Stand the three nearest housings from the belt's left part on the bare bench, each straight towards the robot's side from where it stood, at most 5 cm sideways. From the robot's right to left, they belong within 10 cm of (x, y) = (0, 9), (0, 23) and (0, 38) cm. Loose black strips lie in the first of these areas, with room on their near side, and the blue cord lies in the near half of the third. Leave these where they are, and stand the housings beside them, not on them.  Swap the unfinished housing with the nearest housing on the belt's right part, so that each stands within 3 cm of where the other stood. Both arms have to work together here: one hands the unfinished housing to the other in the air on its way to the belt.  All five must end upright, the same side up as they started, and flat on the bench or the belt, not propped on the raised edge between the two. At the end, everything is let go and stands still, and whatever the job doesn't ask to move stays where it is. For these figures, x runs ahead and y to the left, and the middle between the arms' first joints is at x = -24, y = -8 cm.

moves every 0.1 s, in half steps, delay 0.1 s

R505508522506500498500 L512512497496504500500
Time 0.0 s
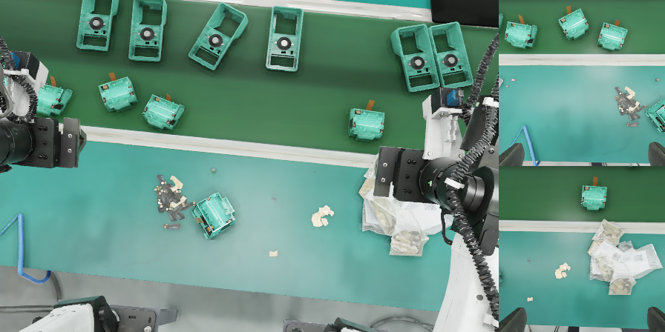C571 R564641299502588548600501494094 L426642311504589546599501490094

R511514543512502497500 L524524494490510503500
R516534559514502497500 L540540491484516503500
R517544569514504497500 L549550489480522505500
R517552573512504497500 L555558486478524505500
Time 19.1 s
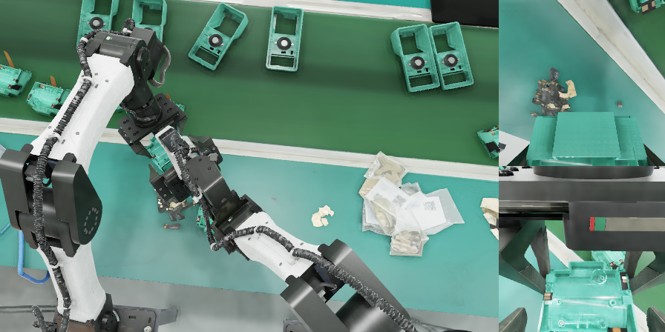C571 R464686323439539569575500566091 L459690326516597481577499563072

R498532502496502496488
R498528502496502496488
R500514502498502498488
R500502502500502500488
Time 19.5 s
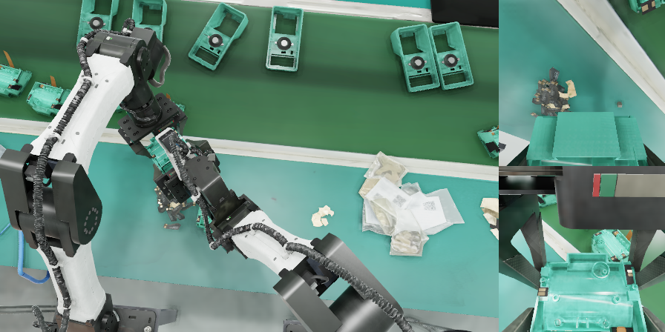C571 R464691323440542568575499566075 L459690326516597481577499563072

R500498504500502500488
R500498502500502500488
R500498502500502500494
R500496502500502502494 L500500500500500502522
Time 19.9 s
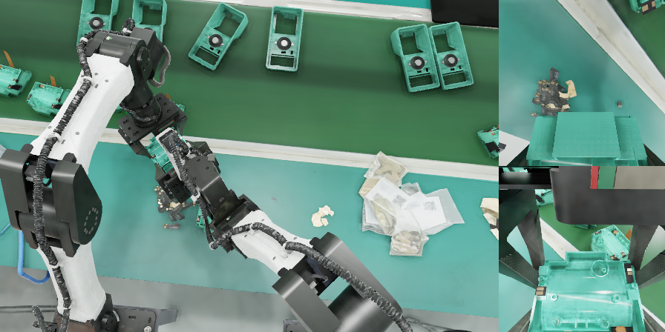C571 R464691323441542568575499566072 L459690326516597481577499563072

R500496504502502502494 L502500500500500500522
R507496491502500502504 L489498511500502502514
R515496481 L477498520500504504500
R534500466500498500500 L463500541507512508500
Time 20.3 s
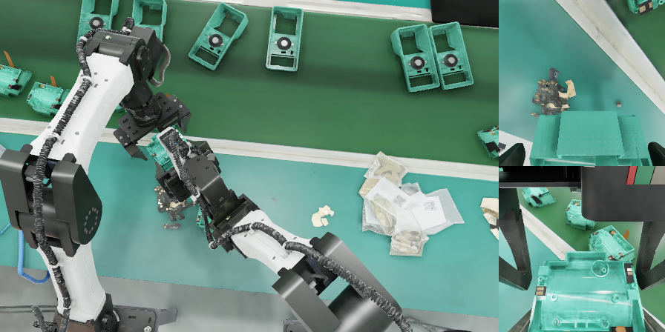C571 R464690324441542570576499565072 L458689328517597483577498563093

R553504450 L453510553511520511500
R574500463498504500500 L462520557517532515500
R579488487500508502500 L475526554519542519500
R587486512502510502500 L485528551523548519500
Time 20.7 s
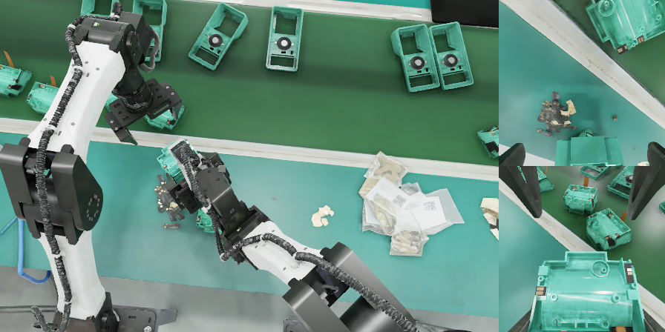C571 R472693319444545570578499562072 L452689335511599487584498555093

R589494514500510502500 L490528559531550518500
R587502508500508500500 L498528562535552516500
R580504503498504500500 L502532562537554516500
R576500503500502500500 L504524562539554511500
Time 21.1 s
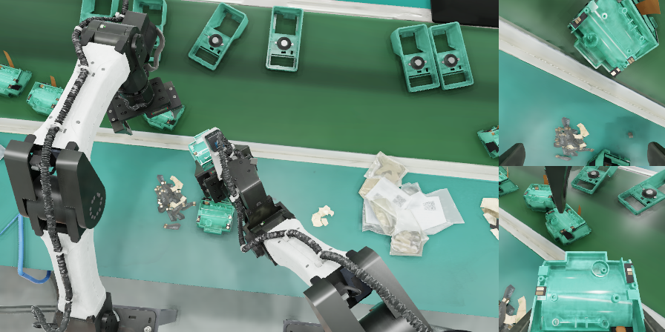C571 R488694326454546576586500552072 L451694341503600495594499534093

R574498505500502500500 L502514564545554509500
R574500503500500498500 L504502568549554507500
R572502501500500498500 L507490570552554505500
R574506499500500498500 L509482574554554502500
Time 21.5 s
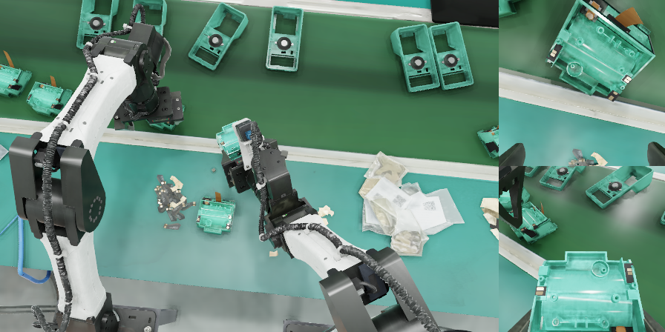C571 R502695331462547580590501543072 L451701345500600505600499510093

R572508497498500496500 L509482574554554500500
R570508497498500496500 L507484570552552499500
R568506500498500496500 L506484568552552497500
R568510500496500496500 L506482562548548493500
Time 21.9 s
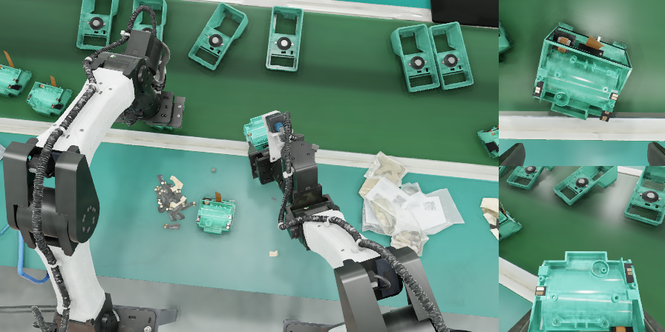C571 R516695336469547583594500535072 L451704349503598518599500484093

R570514499494500498500 L504480558546542491500
R568518502494500498500 L508474556541536489500
R564520504492500497500 L511472549537532490500
R563524508490498497500 L513470545533526490500
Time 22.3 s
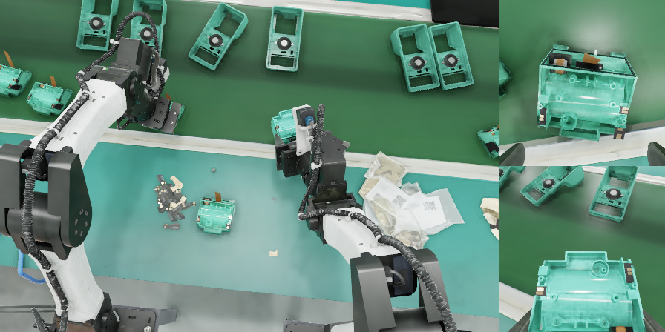C571 R531696339477547585597500526072 L449707352508596525595500468093

R561522512490498497500 L510470537530520492500
R563524512490500499500 L512468531528514492500
R563526510490500499500 L512466529526510492500
R561528508488500499500 L514464529524506492500
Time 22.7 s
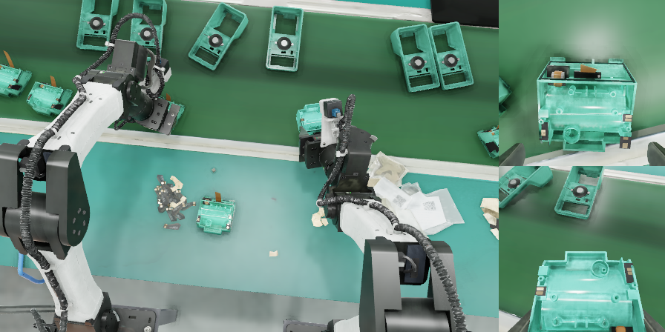C571 R545697344485549586598499518072 L449708353511595528592501461093

R563528510488500499500 L512462529524504492500
R561524512488500499500 L512462529522504493500
R561526512488500501500 L512462527522504493500
R561524514492500501500 L510466527520502493500
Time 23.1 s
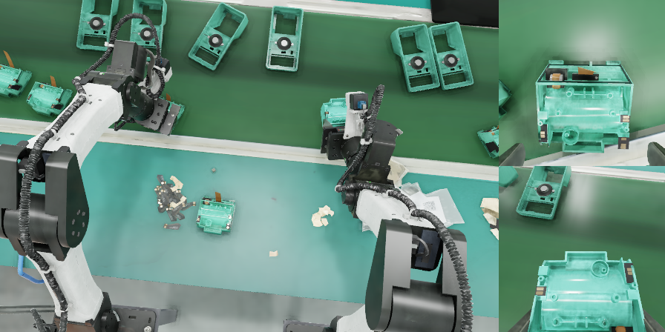C571 R559699349493550586600499509072 L450706354513594531592501460093

R559524514494500500500 L507476522516502495500
R532522506494494500500 L505490516510500497500
R522530503494492500500 L503500508
R514536501494490502500 L500502504
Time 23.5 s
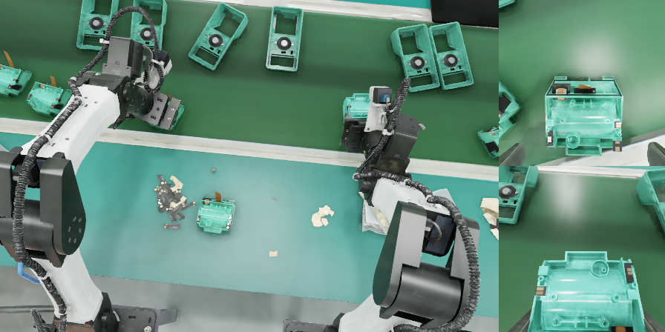C571 R569701352499551586600498502072 L451703357515592537591502460093

R516542501492490503500
R512532499496490502500
R504522500498490500500
R496518498500488500500
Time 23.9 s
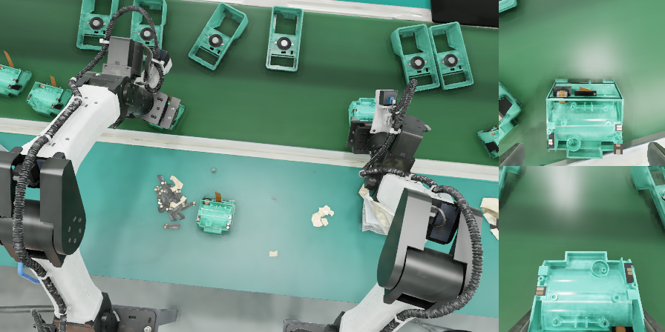C571 R574707352500554584600500501072 L451703357515592537591502460093

R494518500502486500500
R496518500502488500500
R496516500502488500500
R496512500502488500500
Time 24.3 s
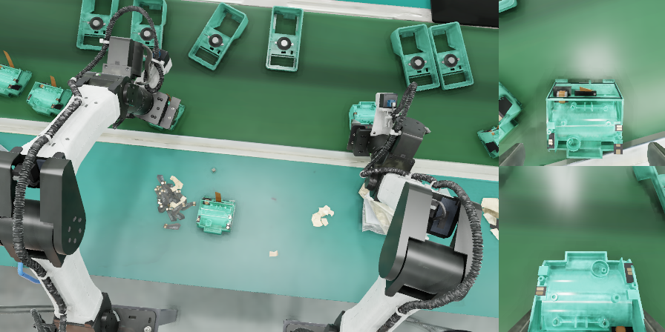C571 R575711352500556583600500501072 L451703357515592537591502460093

R496510502502488500500
R496510502502488500500
R492506501502488500500
R490502499502486500500
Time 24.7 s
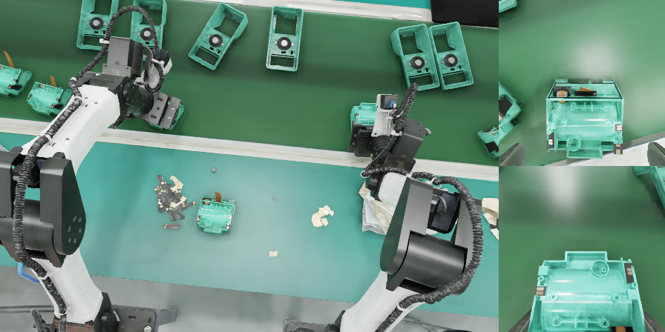C571 R576713352500556583600499500072 L451703357515592537591502460093

R488498499504486502500
R488498499504488502500
R488500497502488502500
R486502497502488502500
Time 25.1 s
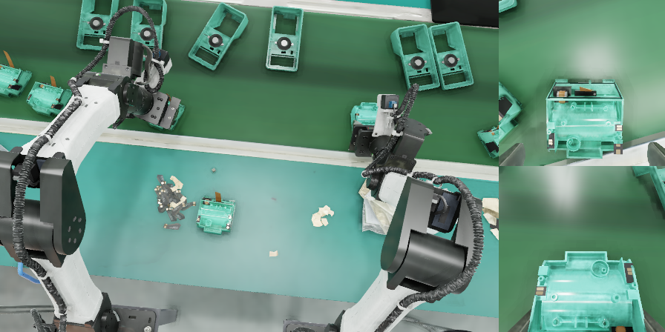C571 R576712353499555584600500501072 L451703357515592537591502460093

R488502495500490500500
R492504497500492500500
R494504494
R496504494
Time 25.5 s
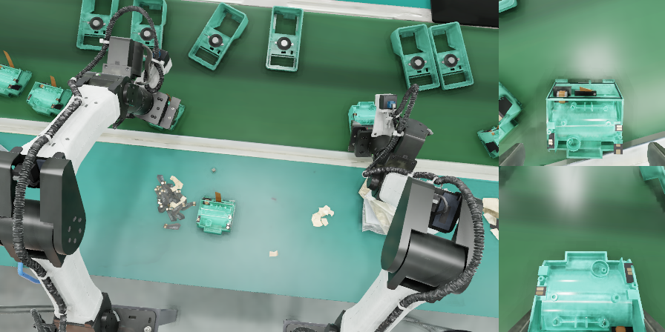C571 R575712353495554584600500506072 L451703357515592537591502460093

R498506496
R500506496
R500506496
R500506496
R500506496
R500506496
R500504496
R500504496
R500504496
R500504496
R500502496
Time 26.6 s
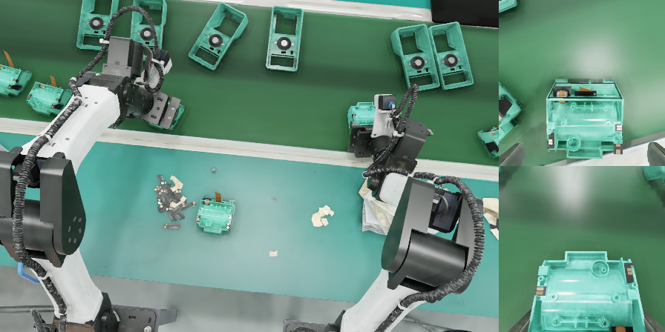C571 R575712352495554584600500507072 L451703357515592537591502460093

hold
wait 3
R500504500 L496514498496500500500
R500510500 L492528499494500500500
R500512500498502500500 L494540498492500501500
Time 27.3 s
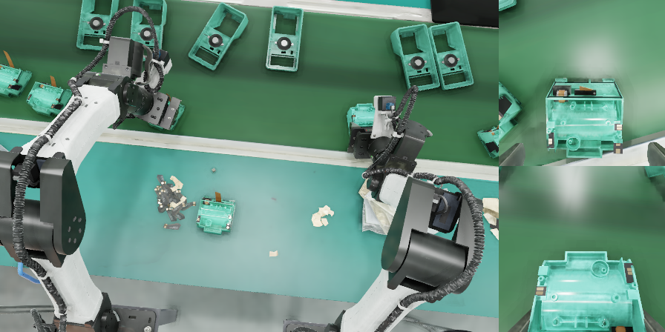C571 R574713352495555584600500507072 L451704357515592536591501460093

R500512500 L494548498490500501500
R500510500498502500523 L496548502492500501500
R502508500498502500523 L500544506
R500512496496502502515 L501536512
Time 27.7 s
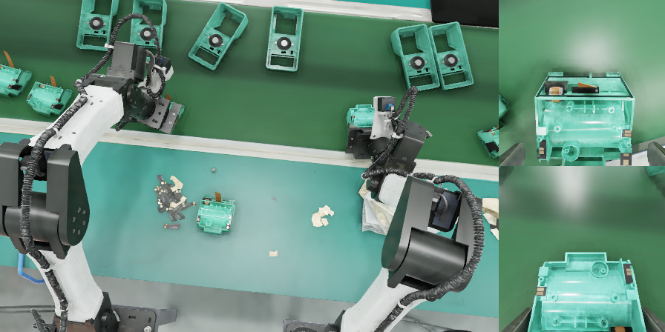C571 R574713352495554584600500507093 L450710355514594531592500460093

R497518492492500503500 L503532514500502500500
R497510488490500503500 L503524516
R497502482488500503500 L503518518
R496484474488502505500 L503508520506502498500
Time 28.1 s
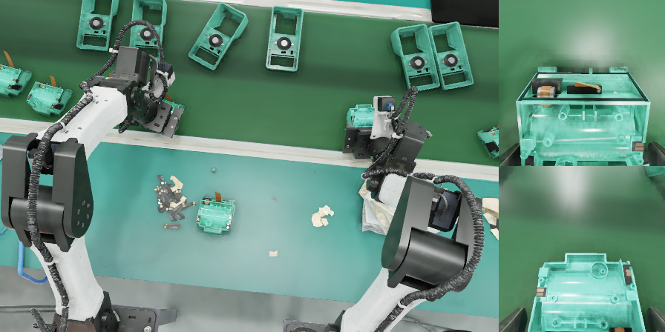C571 R574714352494555583600500507093 L450715355514595528592499460093

R496464466488502505500 L503502522508502497500
R498436466490502503500 L503502520508502497494
R500418468494502502500 L503504520508502497494
R502414474498500500500 L503504518508502497488
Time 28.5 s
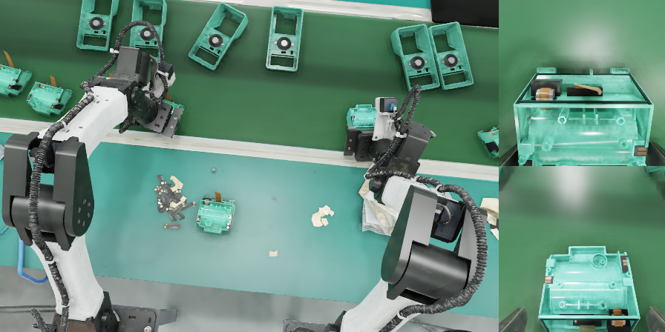C571 R574707349495556582600501506093 L450715355514595528592499460088

R502420476498500500500 L503504518506500498488
R501450478 L503504510504500498488
R495470484 L502504502500500500488
R495484488494498502500 L502490494498500500488
